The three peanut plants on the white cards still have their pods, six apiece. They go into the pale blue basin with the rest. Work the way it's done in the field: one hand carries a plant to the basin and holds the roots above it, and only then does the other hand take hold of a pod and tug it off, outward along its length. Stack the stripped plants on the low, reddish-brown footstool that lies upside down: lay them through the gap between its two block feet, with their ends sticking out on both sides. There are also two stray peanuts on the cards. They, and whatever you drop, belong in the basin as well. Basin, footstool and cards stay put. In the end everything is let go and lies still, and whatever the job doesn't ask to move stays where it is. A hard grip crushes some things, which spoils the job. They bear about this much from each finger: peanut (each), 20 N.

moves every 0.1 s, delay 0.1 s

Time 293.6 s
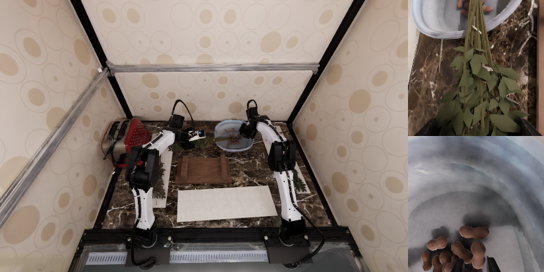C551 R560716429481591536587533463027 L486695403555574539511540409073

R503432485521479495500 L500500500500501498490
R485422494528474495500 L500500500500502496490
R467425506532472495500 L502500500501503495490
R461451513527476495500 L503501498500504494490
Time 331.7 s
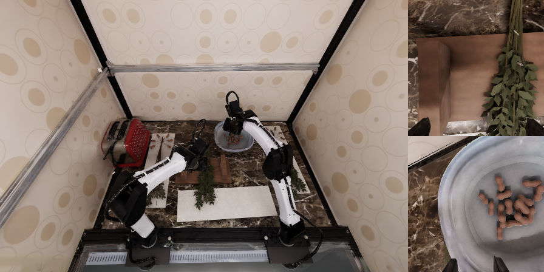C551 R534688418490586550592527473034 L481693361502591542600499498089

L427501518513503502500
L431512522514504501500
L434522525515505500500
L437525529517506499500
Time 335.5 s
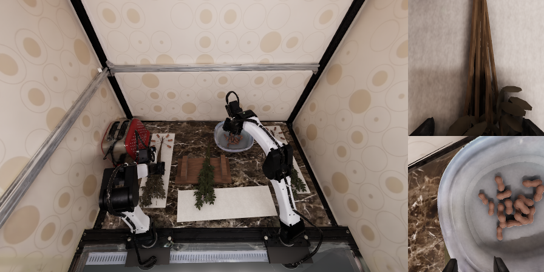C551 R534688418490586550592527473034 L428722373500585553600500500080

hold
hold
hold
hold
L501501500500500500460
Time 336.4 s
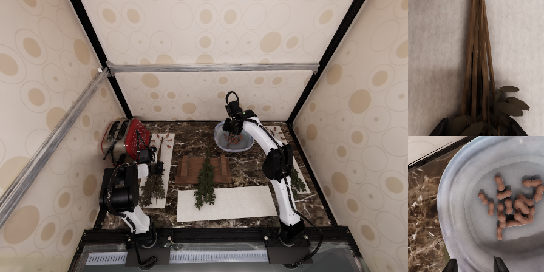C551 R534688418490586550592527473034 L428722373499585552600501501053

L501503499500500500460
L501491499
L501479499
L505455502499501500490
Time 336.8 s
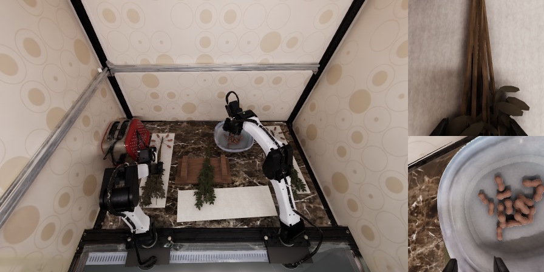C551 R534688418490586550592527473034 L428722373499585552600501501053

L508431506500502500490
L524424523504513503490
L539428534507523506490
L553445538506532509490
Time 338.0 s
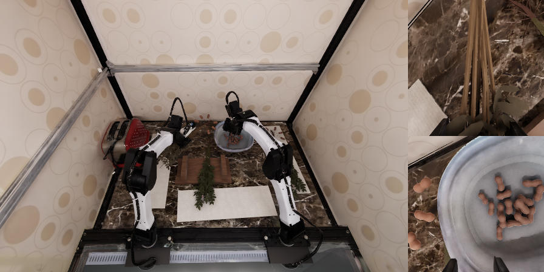C551 R534688418490586550592527473034 L472697408522583551566526429053

L555489539509539508490
L542490526507531506490
L532493518505524504490
L521495508503517502490
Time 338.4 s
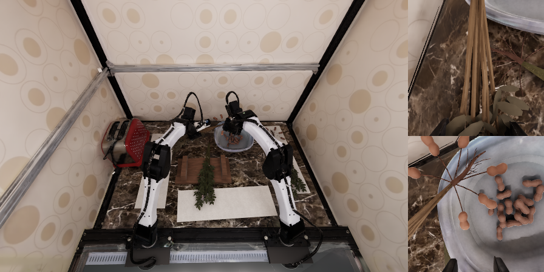C551 R534688418490586550592527473034 L488699422531582548536536414053

L516495505502512501490
L510492501502509499490
L508488502503507498490
L507485502503506497490
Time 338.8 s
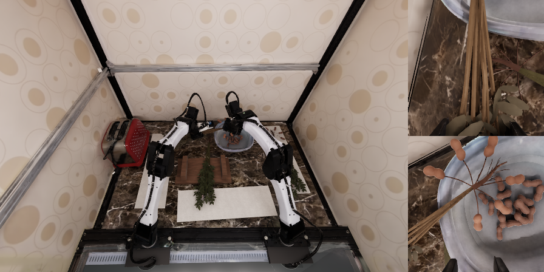C551 R534688418490586550592527473034 L491702423532584544527537411053

L507485503503505497490
L507485503503504496490
L507485504503504496490
L506487503503503497490
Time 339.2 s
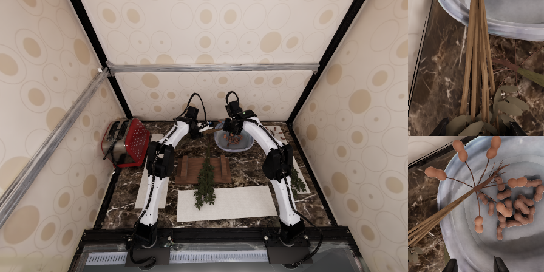C551 R534688418490586550592527473034 L492701423533584544525537411053

L504489503502502498490
L502495501
L500497501
hold
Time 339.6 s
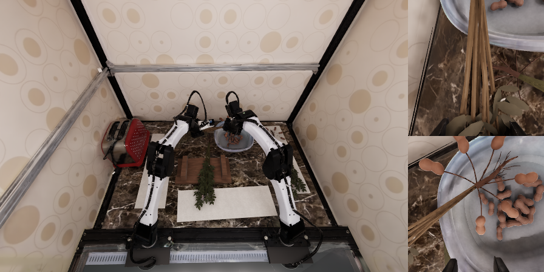C551 R534688418490586550592527473034 L493698424536582545524538411053

L499502499
L499502500
hold
hold
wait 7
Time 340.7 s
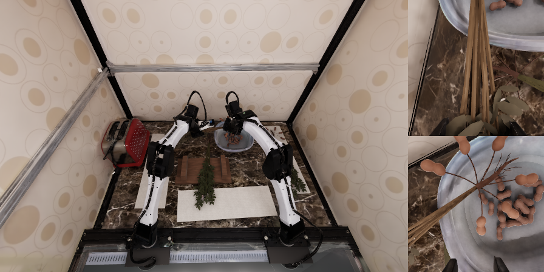C551 R534688418490586550592527473034 L493698424536582545524538411053

hold
R500509502499499502500
R500519505497497504500
R499532508494496507500
R499539512493495510500
R497540514495496508500
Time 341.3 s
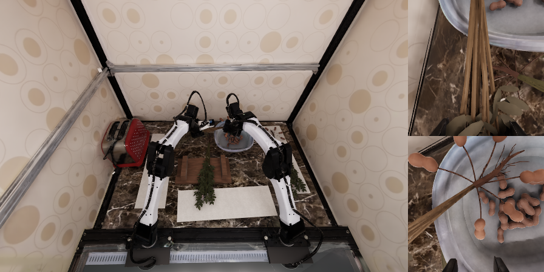C551 R534694419486588546592529473034 L493698424536582545524538411053

R492536514497496505500
R490522511500497503500
R489510510501497503500
R492497508503498502500 L500498501
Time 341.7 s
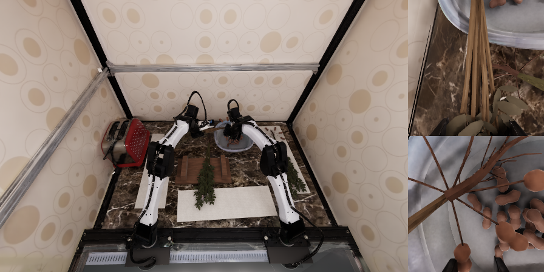C551 R535708422482590540591531472034 L493699424535583544524538411053

R494493507503499502500 L501495501
R495493504 L502495501
R495493503 L502495500
R496493503 L502495500
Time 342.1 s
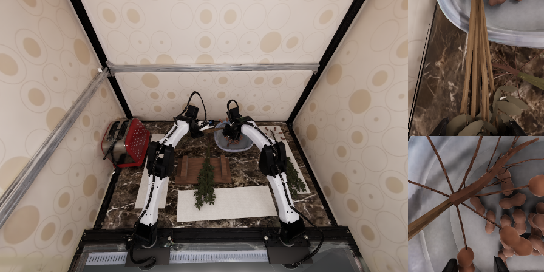C551 R534709423481589541591532473034 L493699424535583544524538410053

R496493503 L501495501
R496493502 L501495501
R496494502 L501496500
R497497501 L501496500
R498499500 L501496501
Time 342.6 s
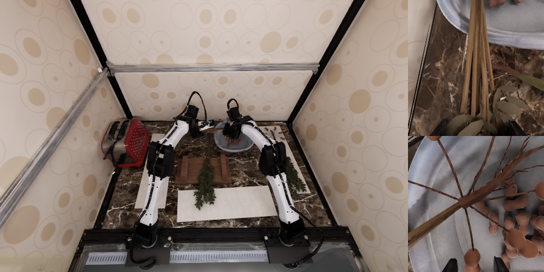C551 R533707424480588542591534474034 L493699424536582544524538410053

R499501498 L500497500
R499503498 L500497500
R499503498 L500497500
R500503498 L500497500
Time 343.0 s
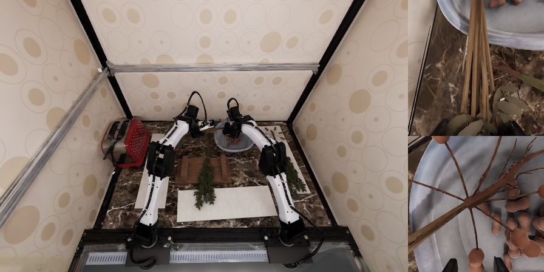C551 R533706425479588543590534474034 L493699424536582544524538410052

R500502498 L500497500
R501502498 L500497500
R501502498 L500497500
R501502498 L500497500
R501502498 L500498500
R501502498 L499497500
R501502499 L500497500
L500498500
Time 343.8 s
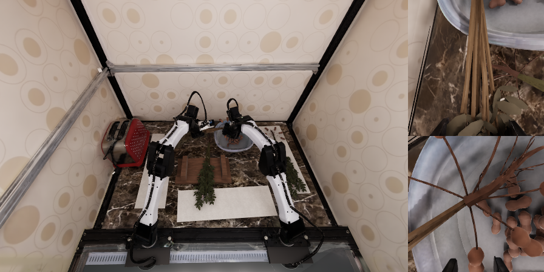C551 R533707424479588542591534474034 L493699424536582544524538410052

L500498500
L500498500
L500498500
R500497498500500499500 L500498500501501498490
R499495495500500498500 L500498500502502496490
R499495495 L501499499502503494490
R500495496 L501502499502504493490
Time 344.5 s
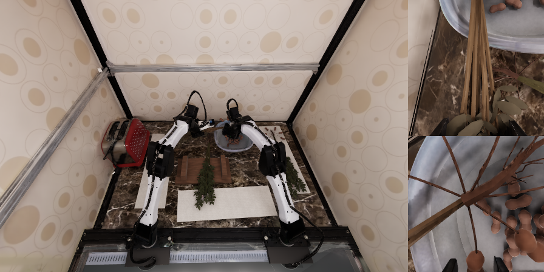C551 R532707424479589542591533474034 L494697423538581545524539411052

R501493499 L500504501501503493490
R503492500 L498506502501503494490
R503491501 L499505501501503496490
R503491501 L500505500501502497490
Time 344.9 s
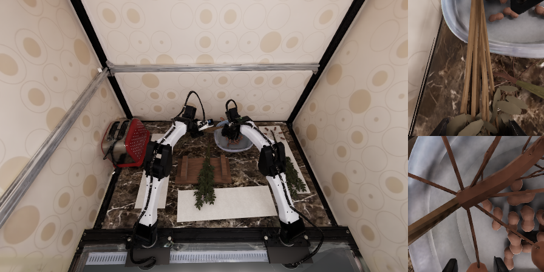C551 R532708423480589541591532475034 L494697424544577545524538411052

R503491501 L500504499
R502491501 L500503499
R501491501 L499504499
R500491501 L498505500
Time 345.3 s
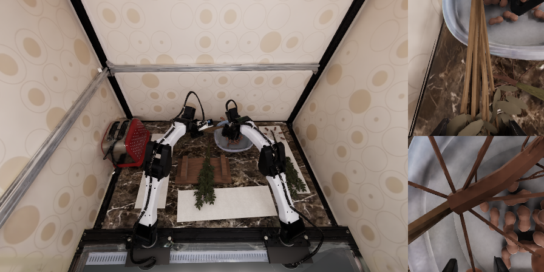C551 R533708423481589541591531474034 L495697424546576546524539411052

R500491501 L498505499
R500491501 L498504500
R500492501 L499503500
R500494501
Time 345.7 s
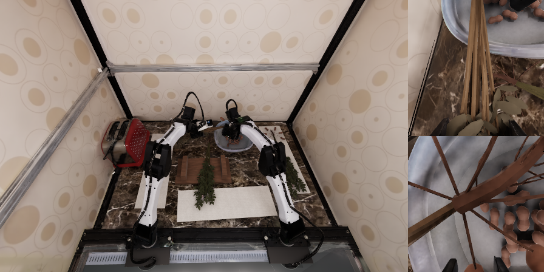C551 R533707423481589541591531474034 L494698424547576546524539411052

hold
hold
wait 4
R500501501500500500495
R501500501500500500495
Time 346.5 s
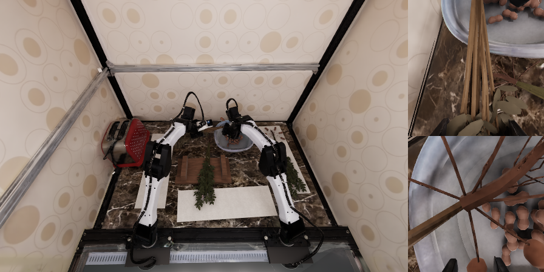C551 R533706423481589542591532474033 L494698424547576546524539411052

R501500501500500500494
R502499501500500500494
R501499501500500500494
R501499501500500501494
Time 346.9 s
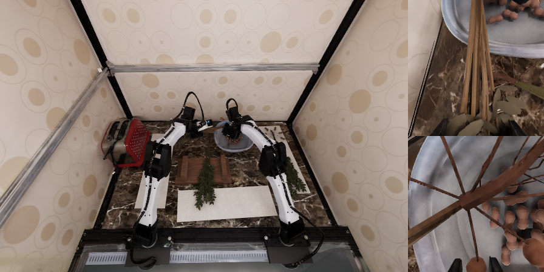C551 R533706423481589542591532474024 L494698424547576546524539411052

R501499501500500501494
R501500501500500500494
R500500501500500500494
R499499501500500501494
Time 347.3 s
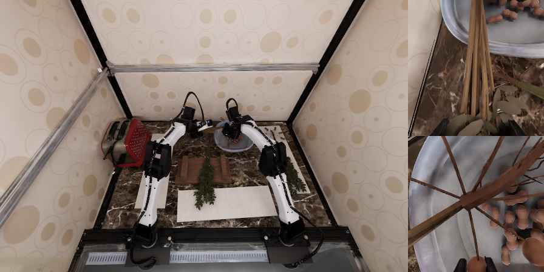C551 R533706422481589542591532474016 L494698423547576545524539411052

R500500501500500501495
L500502499
R496503494 L500502499
R494504487 L500502499
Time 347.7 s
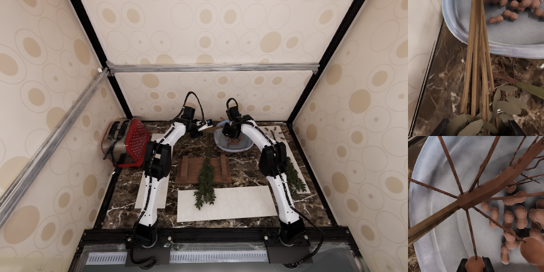C551 R533705423481589542591532474013 L494697424547576546524539411052

R493506481 L500502499
R491504478
R490502481 L500499504
R490502483 L499498506
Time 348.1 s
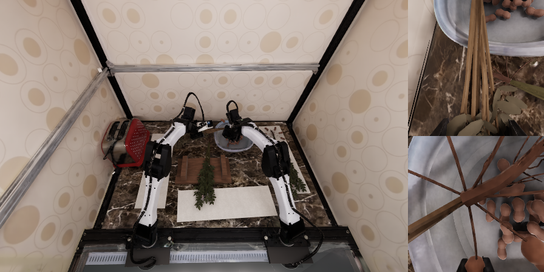C551 R533707419482589542591531474013 L495698422547577543522537410052

R498509489500499495507 L498499505
R510516497502498489500 L497501502
R518518501503498486500 L497503500
R521519502504497484500 L497503499
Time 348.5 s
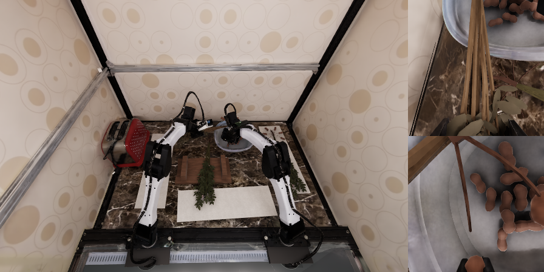C551 R532709416484590542593528476013 L495697424548575546524539411052

R516516501503498487500 L498504498
R511512500502499491500 L498503498
R507508500501500494500 L499503498
R505508499500500496500 L499503498
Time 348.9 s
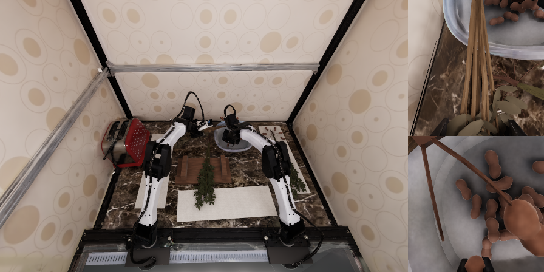C551 R536712417491589544596520478013 L495697424547575546524540411052

R504509498500500496500 L499503498
R504509498499500497500 L500503498
R503508497 L500503498
R502506498 L500503498
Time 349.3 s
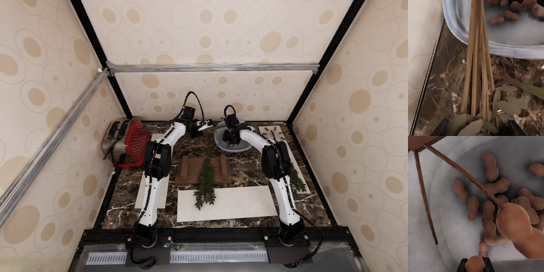C551 R537712417493589545596518478013 L494697424547575546524539411052

R501506498 L500502499
R500505498 L500502499
R500505498
R500504499
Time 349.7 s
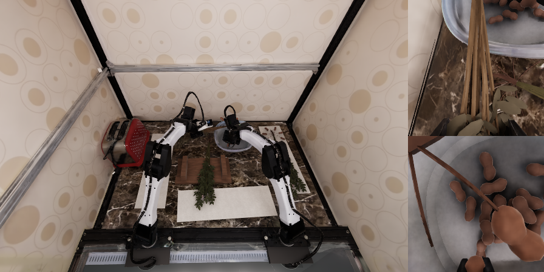C551 R537713417494589544596517478013 L494697424547576546524539411052

R499503499
R499503500
R499503500
R499502500
R499502500
R499502500
R499502500
hold
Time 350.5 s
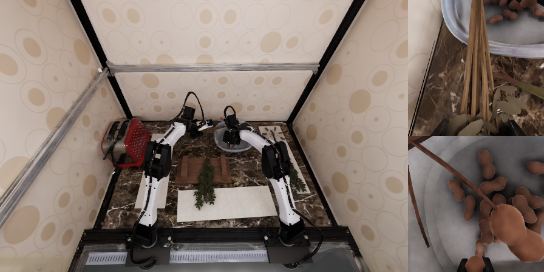C551 R537713416494590544596517478013 L494698424547576546524539411052

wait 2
R499498500
R499498500
R499498500
R499487500501500500521
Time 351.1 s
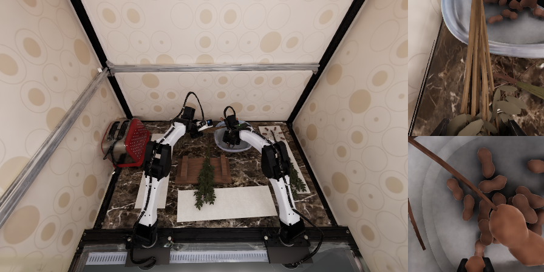C551 R537714416494590543596517478013 L494698423547576546524539411052

R500476500501500500521
R500464498503492497513
R501455495504485495500
R505444488507473490500
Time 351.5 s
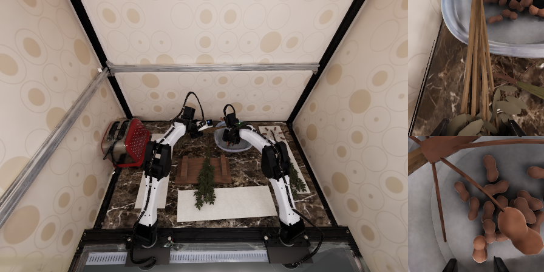C551 R537711417494590544597515481034 L494698423547576546524539411052

R506426486511463488500
R519427492514457488500
R534442497514455487500
R537472503510463489500
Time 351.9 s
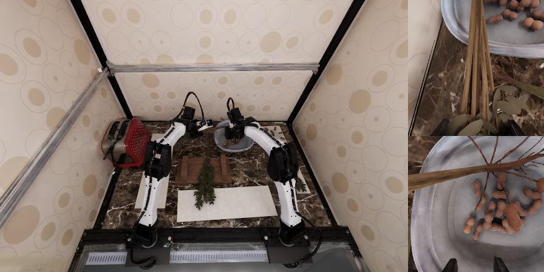C551 R538695414488587548599505516034 L494698423547576546524539411052

R534494509507471490500
R513511515505481495500
R495519518504487498500
R485529522503491500500
